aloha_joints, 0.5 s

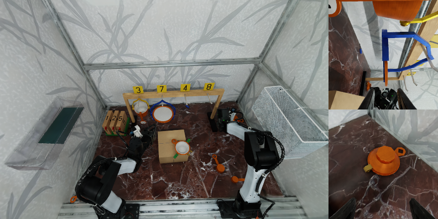R joints 2 116 73 -9 36 29, 488 -393 65, 51 -57 -64, -68 -72 10, 73. L joints -22 95 29 65 5 -89, 400 123 176, 88 -47 -1, 1 -2 100, 33. Camera -54 50 869, 65 1 -76, -2 -100 -3
[-0.377, 1.655, 0.509, 1.136, 0.086, -1.549, 0.37, 0.027, 2.020, 1.271, -0.151, 0.631, 0.511, 0.81]

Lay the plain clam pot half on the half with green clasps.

[-0.377, 1.655, 0.509, 1.136, 0.086, -1.549, 0.38, -0.005, 2.110, 1.352, -0.046, 0.703, 0.595, 0.81]
